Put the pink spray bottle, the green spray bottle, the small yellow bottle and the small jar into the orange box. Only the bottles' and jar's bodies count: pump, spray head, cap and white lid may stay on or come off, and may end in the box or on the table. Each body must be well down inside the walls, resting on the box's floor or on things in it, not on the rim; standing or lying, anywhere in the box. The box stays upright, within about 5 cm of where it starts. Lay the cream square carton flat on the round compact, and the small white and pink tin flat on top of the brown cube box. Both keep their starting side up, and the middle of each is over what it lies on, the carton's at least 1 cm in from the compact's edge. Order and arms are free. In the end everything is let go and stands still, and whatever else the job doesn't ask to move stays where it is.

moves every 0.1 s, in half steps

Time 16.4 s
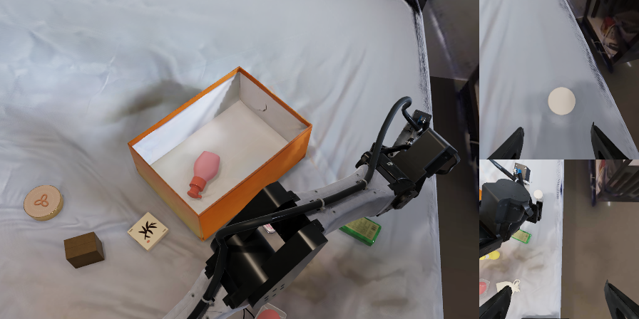C558 R593627310508587548599499486092 L579691366528570566590505457065

L504476506506494496500
L504476504504494496500
L506476504504494496500
L506476506506494494500
L506474506506496494500
L506476506506496494500
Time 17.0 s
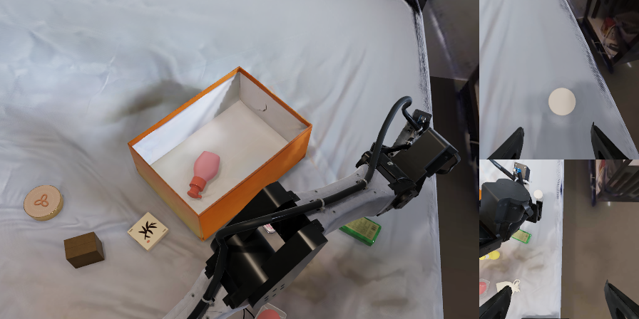C558 R593627310508587548599499486092 L579690366528570566590505457065

L506478504504496496500
L504478504504496496500
L504478504504496496500
L504478504506496496500
L504478504506496496500
L504478504504496496500
L504478504504496496500
L504478504504496496500
L504478504506496496500
L504478504504496496500
L504478504504496496500
L506478504504496496500
L510486509504496496500
L513496513504496496500
L521522527504496496500
L524544537
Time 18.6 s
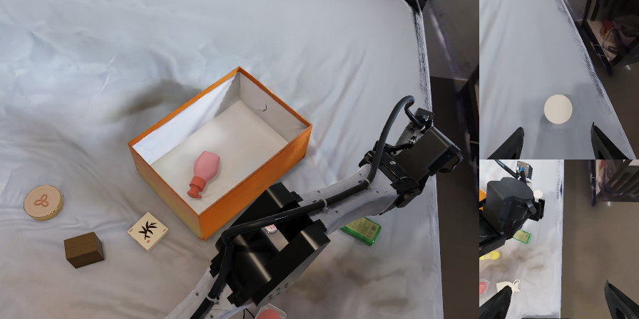C558 R593627310508587548599499486092 L582692368529569567590504457065

L524550539
L520544541
L510524537
L504510532
L501502520502498498500
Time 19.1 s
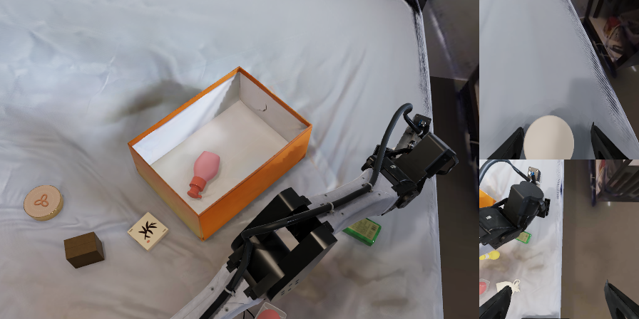C558 R593627310508587548599499486092 L585702373528569567591504458065

L497506512
L496504506500500502460
L496506506500500502460
L496504506500500502467
L496504506500500502478
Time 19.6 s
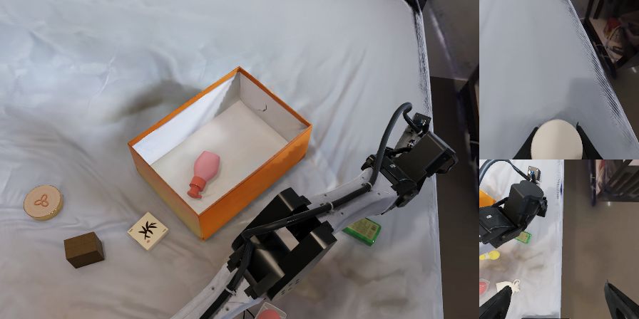C558 R593627310508587548599499486092 L585702373528568567591504459034

L498504506500500502478
L496504506500500502478
L497470516504500498490
L499438526506500492490
L497398526509500490490
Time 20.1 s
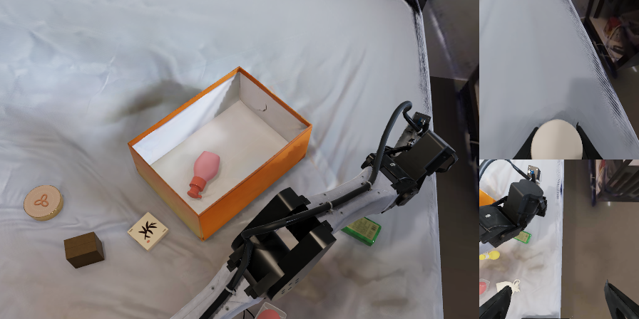C558 R593627310508587548599499486092 L585702374528569567591504458034

L495362524509502488490
L469326520509504488490
L449282521513506485490
L410266525513508485490
L381288523511508489490
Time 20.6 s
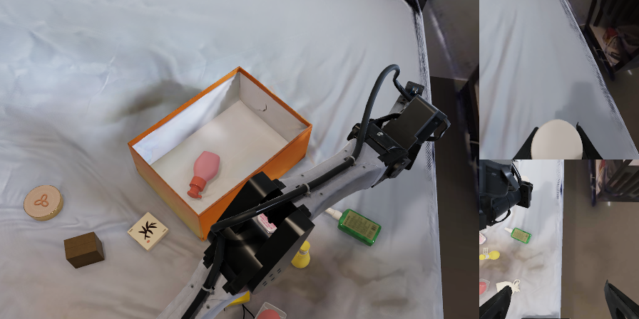C558 R593627310508587548599499486092 L574680377530569566590502457034

L359340518504510496490
L351384512500514502490
L346420503498516506490
L344432499498518506490
L344444497498520506490
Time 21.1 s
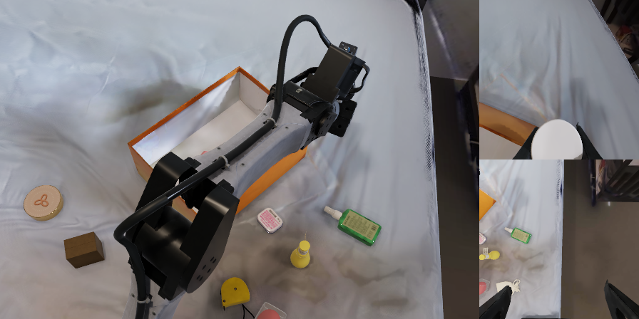C558 R593627310508587548599499486092 L540667381528574562589504455034

L344452499498522506490
L348478498496522506490
L352502496496522506490
L370538493494524506490
L386562492494524506490
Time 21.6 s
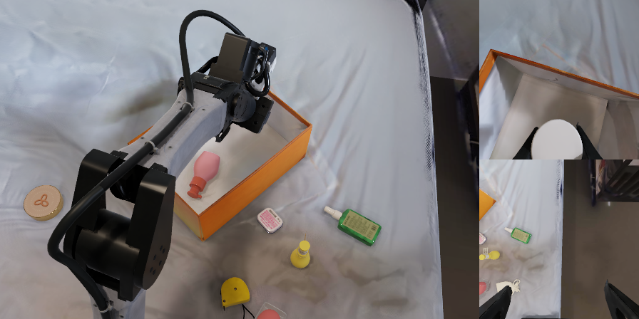C558 R593627310508587548599499486092 L506674383526581552586504450034

L422580492494524504490
L450596491492522504490
L481602489492520504490
L493606484488516503490
L499578484492510502490
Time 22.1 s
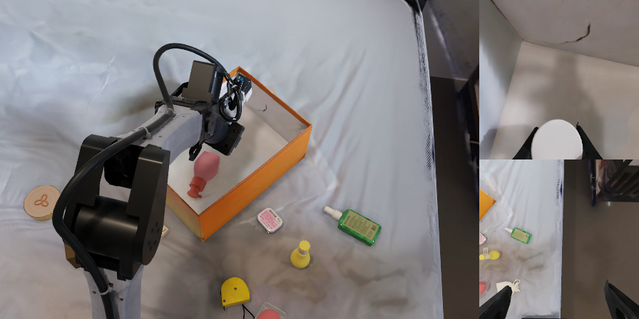C558 R593627310508587548599499486092 L497695382528585544582503442034

L500552492496506500490
L499534488
L497530482496504498490
L501526476494504500490
L507520478494504500490
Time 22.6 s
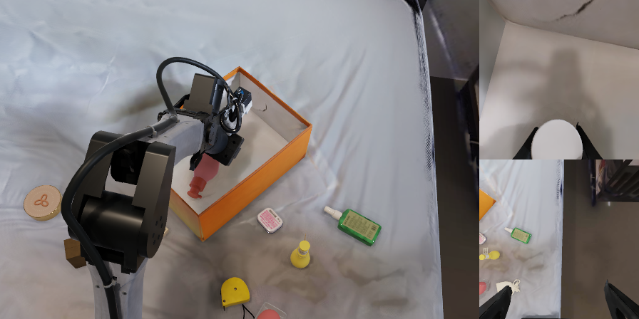C558 R593627310508587548599499486092 L496701381528586542581502441034

L505518480
L503518482
L501518482
L501518482
L501518482
L501516482
L501518482
L501516484
L502498498500500498506
L503478514506500498500
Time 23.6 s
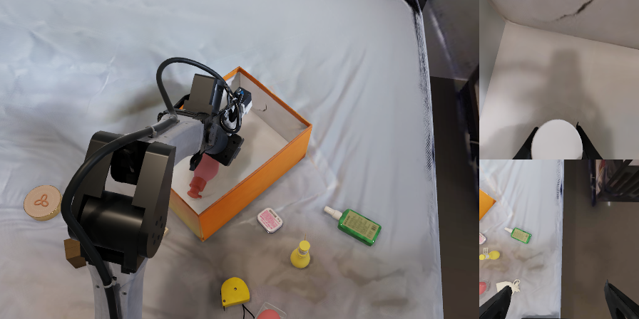C558 R593627310508587548599499486092 L496701381528586542581503441034

L503480514506500498524
L503480514506500498523
L503480514506500498513
L505480512506500498500
L505480512506500498500
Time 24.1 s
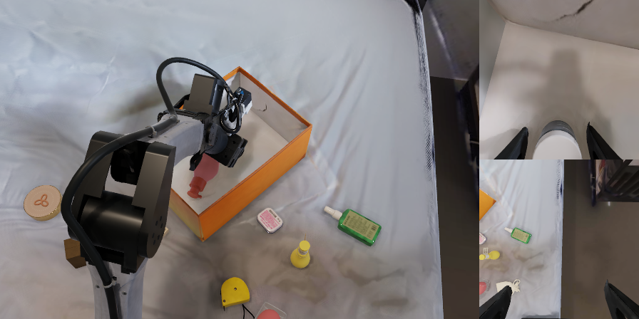C558 R593627310508587548599499486092 L496701381528586542581503441056

L505480512506500498500
L509468511506500498500
L514456509508500498500
L514420509506496496500
L514386509504490492500
L524336507501474486500
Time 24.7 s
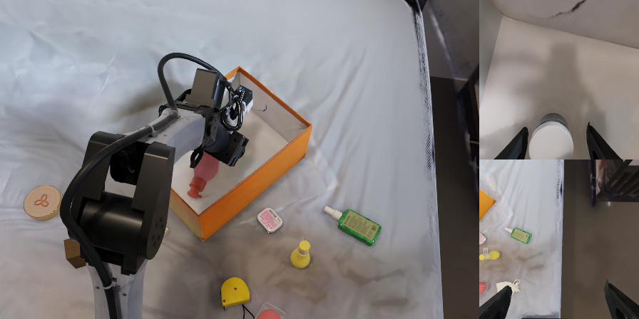C558 R593627310508587548599499486092 L497697379527589537582499443056

L532300504497460480500
L559294483491446473500
L576310466484438471500
L598350439474428470500
L608380428467422472500
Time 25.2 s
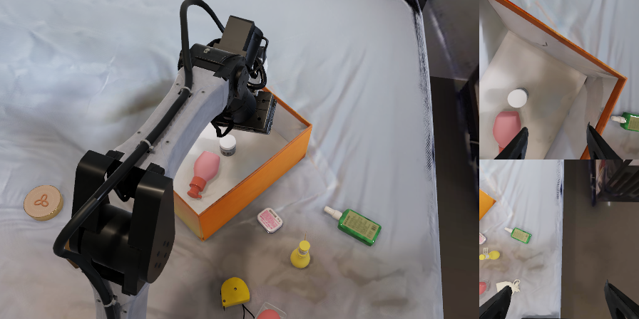C558 R593627310508587548599499486092 L511667371526592528594482472056

L617418416463414476519
L621446415459410478519
L619494412453406485509
L617528412447404489500
L613552416448404497500
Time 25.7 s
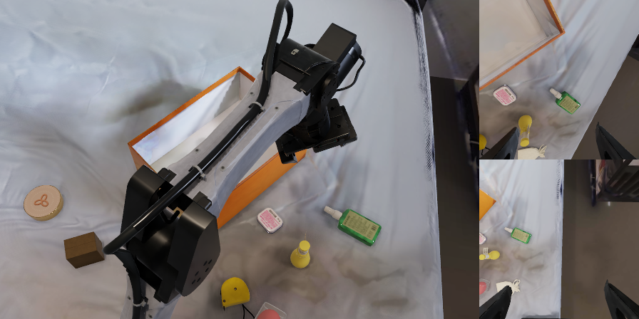C558 R593627310508587548599499486092 L537662351524596512593473524075

L611560416450404501500
L601576421454408505500
L592592427455410510500
L567600442461420512500
L551602455465430514500
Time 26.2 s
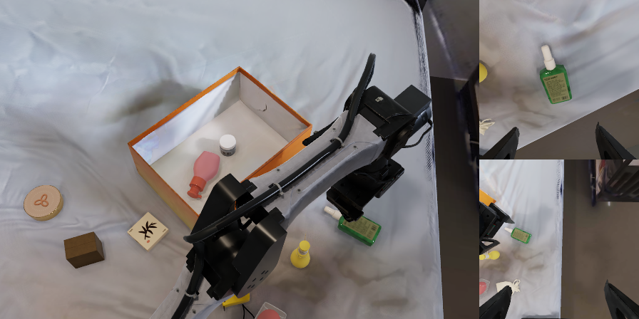C558 R593627310508587548599499486092 L556681335515599494571494570075

L528578471475448511500
L517558485486462507500
L508532496492478502500
L498526498494486504500
L494524496494492506500
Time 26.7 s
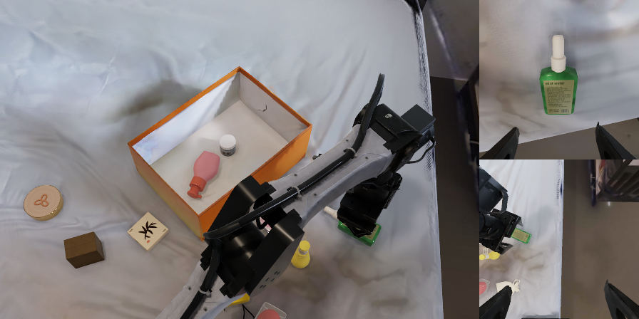C558 R593627310508587548599499486092 L559690334515598489557500582075

L492522494494494506500
L494518494496496504500
L494512494
L494512494
L494506494
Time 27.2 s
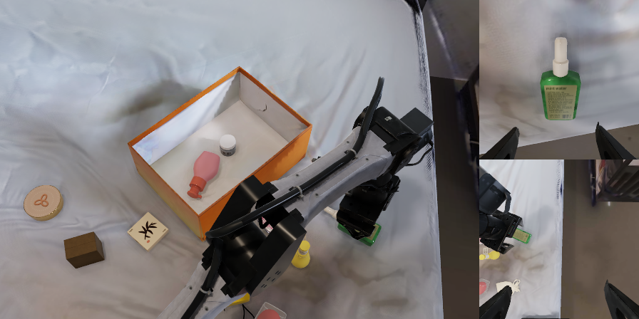C558 R593627310508587548599499486092 L559691334514598489557502582075

L494506494
L494506494
L494506494
L494504496
L494504496
L496504496
L496504494
L496504494
L496504496
L494504496
L496504496
L496504494
L496504494
L496504496
L494504496
L494504496
L496504494
L496504494
L496504496
L496514500
L496526504
L498548504
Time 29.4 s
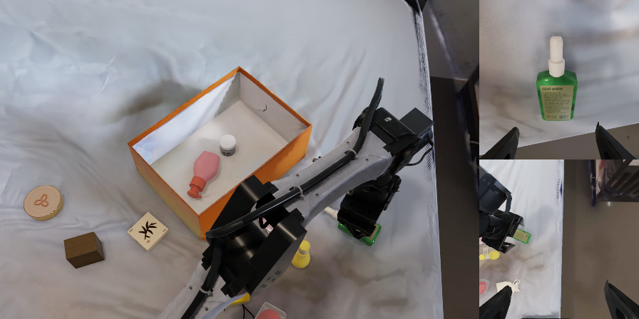C558 R593627310508587548599499486092 L560692335515598490557500582075

L494568500496500506500
L490570495494500508500
L488564491494498508500
L485550487494498508500
L481542485491498510500
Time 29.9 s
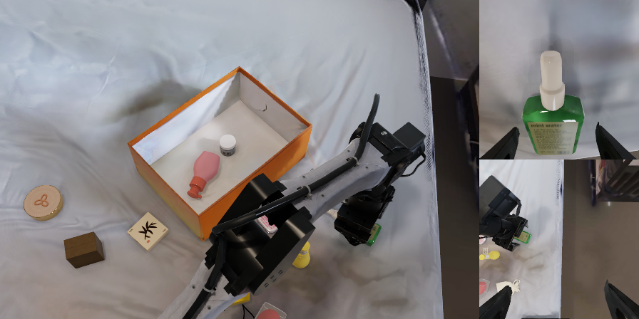C558 R593627310508587548599499486092 L560702335514598489557502582075

L479534483491500510500
L481530485492500508500
L483526487494498508460
L483526487494498508460
L481524483491498510468
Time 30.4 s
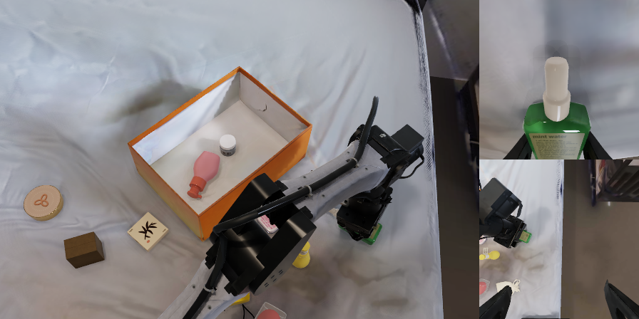C558 R593627310508587548599499486092 L560704335514598489556501583045

L479524483491500510478
L481524483491500510478
L481524483491500510478
L490486497498498500490
L499448512504498492490
L497410514511502485490
L497372518519504479490
L476326531530510474490
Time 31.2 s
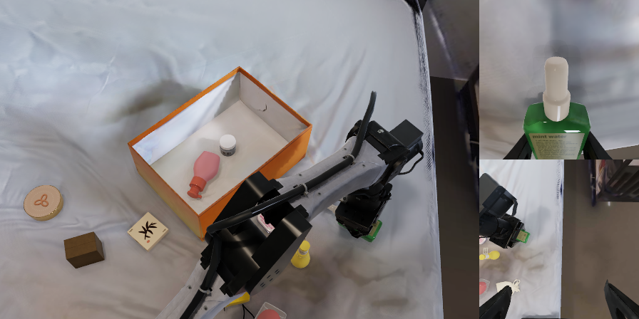C558 R593627310508587548599499486092 L559697336517598491557498582045

L458300544536516470490
L424310562539520478490
L402334575541522486490
L379370579536524500490
L365394583534526510490
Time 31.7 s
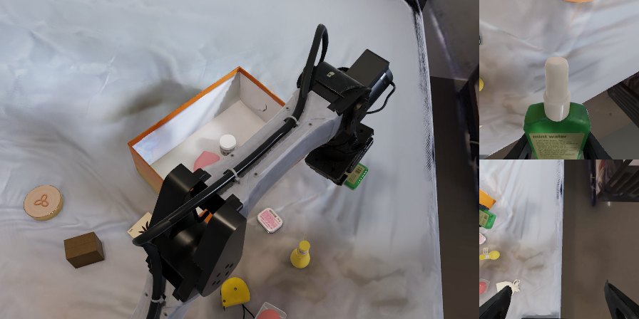C558 R593627310508587548599499486092 L543668349528596507563476574045

L361414592531528518490
L362418601535530518490
L366454601529532522490
L367500595518532529490
L392562576504530530490
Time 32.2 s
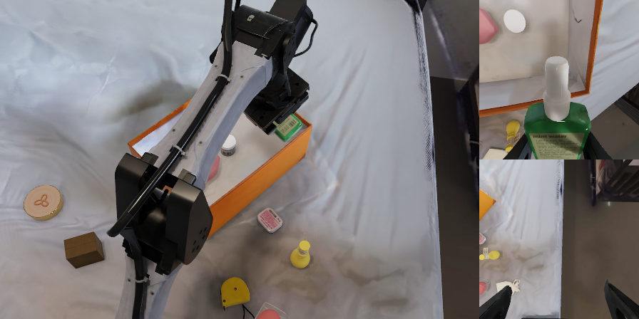C558 R593627310508587548599499486092 L516660368518597517575475562045

L417606557494528530490
L452638529484524527490
L474658507475518525490
L484648495473512521490
L484630493475506519490
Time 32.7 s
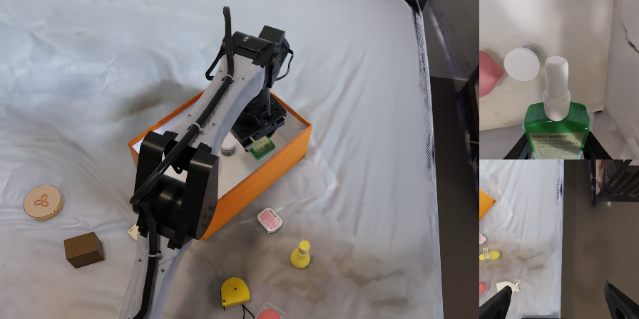C558 R593627310508587548599499486092 L509689373506600501584495555045

L486590493481504513490
L490560497487502511490
L492534502496502508490
L490520501500502506490
L494514494500502506490
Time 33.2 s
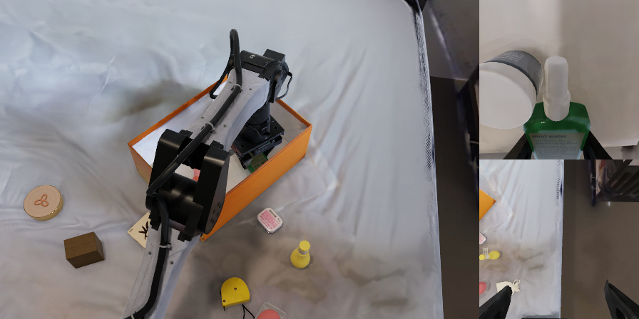C558 R593627310508587548599499486092 L508701372501600492584503554045

L495518486496502506490
L495510488496502506490
L493508490496502506490
L493508490498500506490
L494508492
L493508490496500506490
L493508490496502506490
L493508490
L494508492
L494508492
L494508492
L494508492
L494508492
L494508492
L494508492
L494508492
L494508492
L494508492
L500492504504500500506
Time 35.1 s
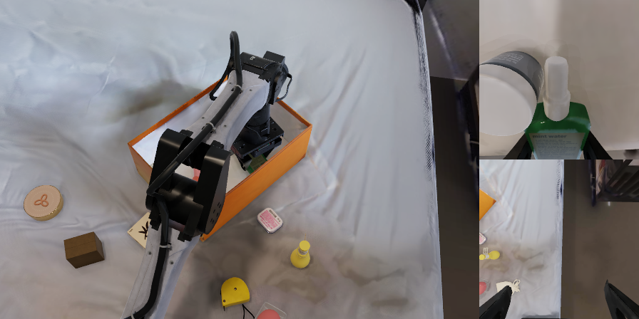C558 R593627310508587548599499486092 L508702371501600491584504554045

L507476514508500496500
L505478512508500496523
L505478512508500496523
L505478510506500496513
L505478510506500496500
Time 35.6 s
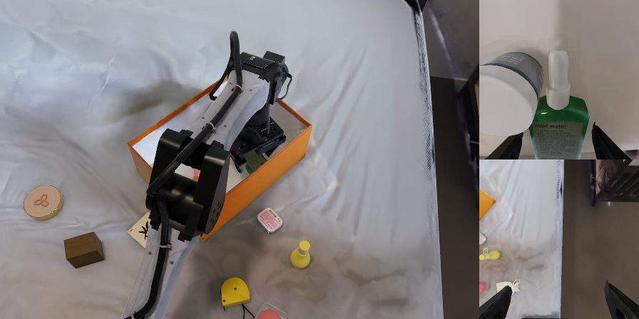C558 R593627310508587548599499486092 L508702372501600492584504554067

L505478510506500496500
L507478512506500496500
L510470509508500496500
L514460505508500494500
L516428505514500493500
L514394507521500489500
L512346505533504486500
L510308503545510482500
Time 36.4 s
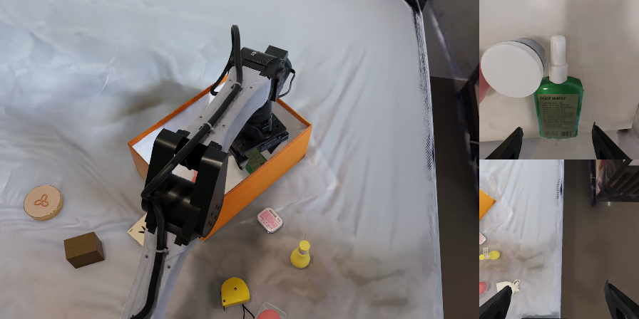C558 R593627310508587548599499486092 L509693370502600497585500553067

L520302473555522483500
L527316443561530485500
L534356400557538491484
L535386376552540497484
L532422362548540503492
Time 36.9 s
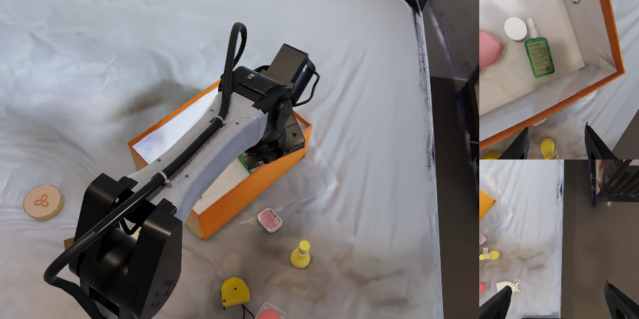C558 R593627310508587548599499486092 L517667353513594530594478528052

L532442360546538509500
L532462360541536514500
L532474364539534518500
L529494375535528520500
L528508385533524522500
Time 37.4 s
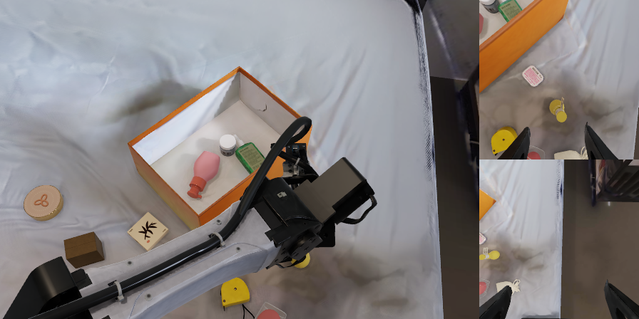C558 R593627310508587548599499486092 L526667320513589545599490492052

L523524419529516520500
L517534449525508515500
L509532490518500509500
L503534512512498509500
L499524524506496504500
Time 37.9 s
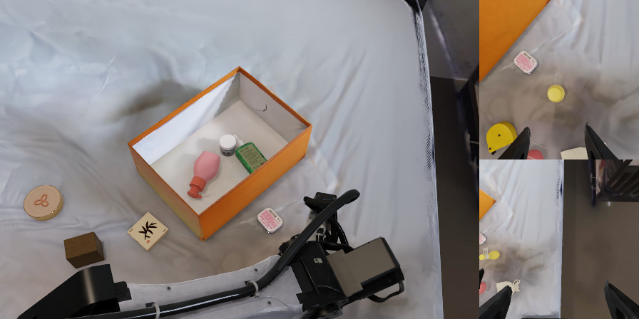C558 R593627310508587548599499486092 L530675310507585552598503482052

L495512524
L497500518
L497494516
L499492512
L499492512
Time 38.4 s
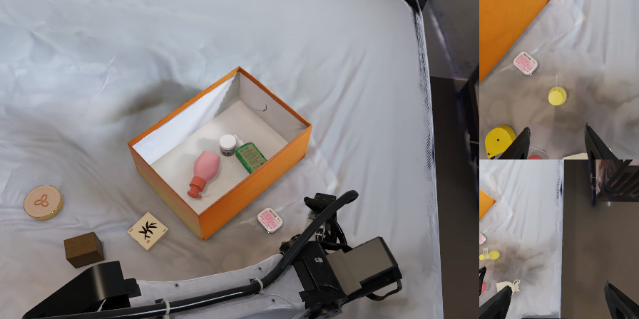C558 R593627310508587548599499486092 L530678311506585553598505481052

L499492512
L499492512
L499492512
L499492512
L500494508
L500494504
L500494502
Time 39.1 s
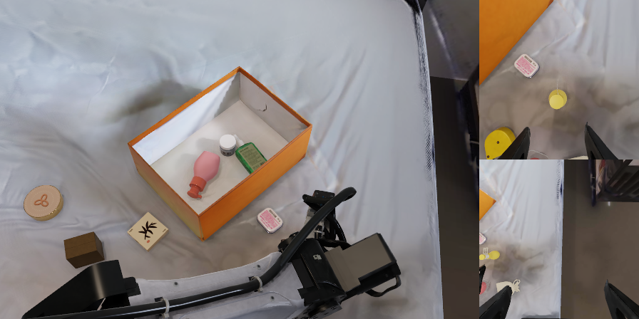C558 R593627310508587548599499486092 L530677312506584553598504483052

L500494502
L500494502
L500494502
L500494502
L500494502
L502496500
L502496500
L502496500
L502496500
L500496500
L500496500
L500496500
L500496500
L500496498
L500504504
L502514508
L499538520
L499560526
L496576528496502508500
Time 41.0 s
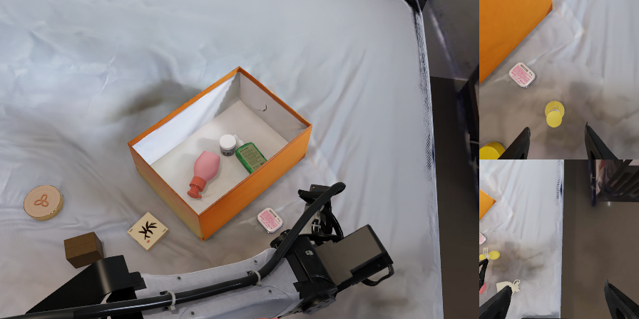C558 R593627310508587548599499486092 L531681318509582556599500484052

L497586522493502512500
L497572512493504510500
L498558504492504508500
L494544496492504508500
L492536492492504508500
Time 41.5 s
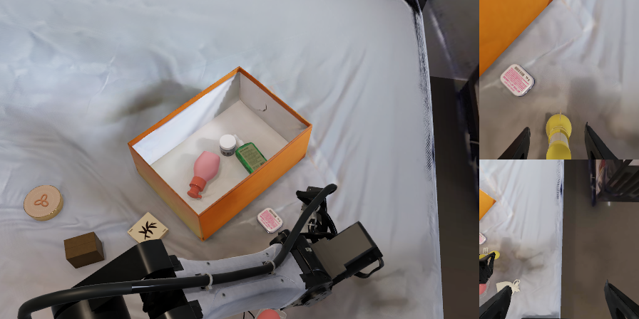C558 R593627310508587548599499486092 L530690321506583556599503484052

L495530490492504508460
L496526492494502506460
L498524492494502504475
L498522492494502504482
L498522492494502504482
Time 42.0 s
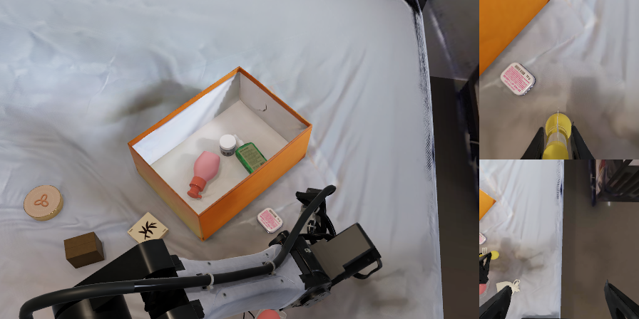C558 R593627310508587548599499486092 L530691321506583556599504484024

L498522492494502504483
L506496500496502500490
L514470509498502496490
L511430515496510496490
L513392519494520496490
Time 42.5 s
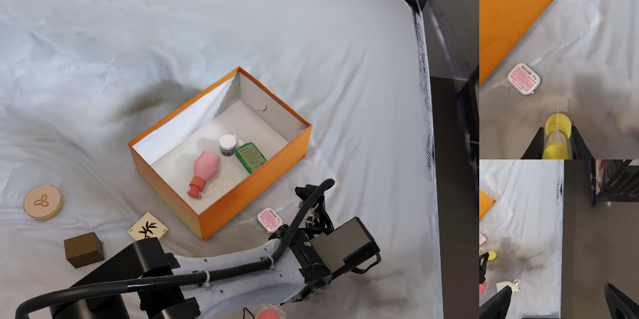C558 R593627310508587548599499486092 L528688322503585553598507482024

L502356542492546496490
L486340563488568499490
L466354580486588503490
L463368582486606503490
L461394584490618499490
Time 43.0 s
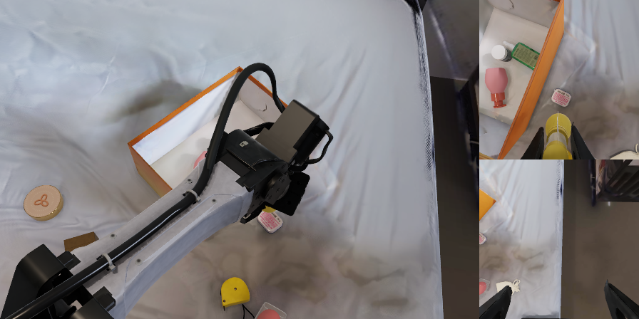C558 R593627310508587548599499486092 L516663337513590542589508456024

L465414588492624496490
L469462592494624492490
L471492595497622486490
L479538583503618478490
L488568573510612470490
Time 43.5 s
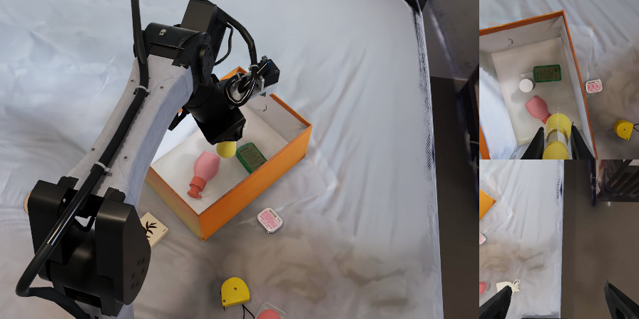C558 R593627310508587548599499486092 L499657359534592517542501409024

L506610542510606466490
L519634525512600463490
L528630508510572466490
L531626490503546474490
L527594483497524482490
